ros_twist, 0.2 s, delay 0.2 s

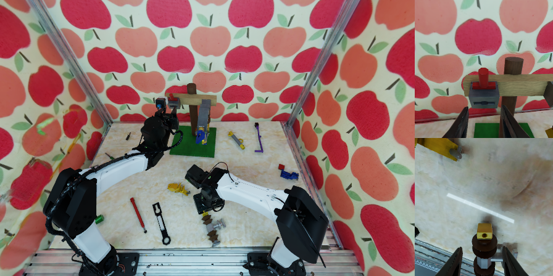R 180 -45 78, -1 15 -99, 36 -92 -14, 48. L 511 104 316, 100 -8 6, -8 -100 -2, 40. Camera -59 -56 798, 65 0 -76, 0 -100 0

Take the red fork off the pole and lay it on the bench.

right_twist: {linear: {x: 0.005, y: 0.006, z: -0.001}, angular: {x: 0.04, y: 0.00, z: 0.03}}
right_gripper: {position: 0.049}
left_twist: {linear: {x: -0.003, y: 0.000, z: 0.001}, angular: {x: 0.02, y: 0.00, z: 0.00}}
left_gripper: {position: 0.040}
